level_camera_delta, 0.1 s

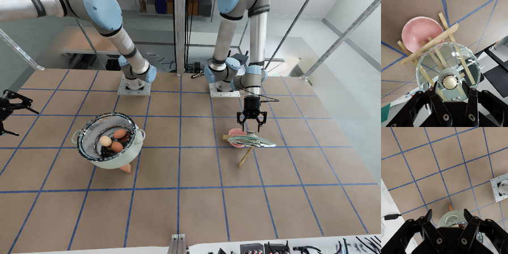R -568 445 254, 3 99 10, 31 -10 95, 88. L 352 593 334, 3 56 -83, 87 -42 -25, 70. Camera 807, 5 86 50, 100 -6 0

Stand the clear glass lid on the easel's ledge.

R500500500500500500500 L500498501500500500499
